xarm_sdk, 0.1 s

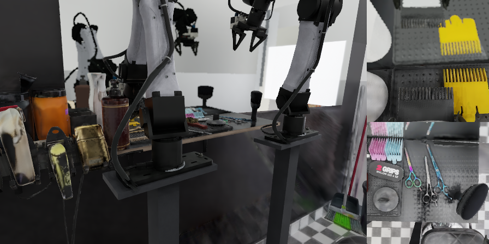R 270 -280 310, 44 -1 -90, -1 -100 1, 92. L 421 169 45, 70 -3 -71, -8 -100 -4, 46. Camera -388 451 220, 81 -55 -22, -56 -83 1
right.set_servo_cartesian([270.3, -280.1, 309.9, 179.5, -26.1, -0.2])
right.set_gripper_position(850)
left.set_servo_cartesian([421.3, 168.9, 45.5, -177.1, -44.5, -6.7])
left.set_gripper_position(423)

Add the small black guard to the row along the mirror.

right.set_servo_cartesian([270.4, -280.1, 310.1, 179.5, -26.1, -0.2])
left.set_servo_cartesian([431.7, 172.1, 56.2, -176.8, -46.4, -4.5])
left.set_gripper_position(359)
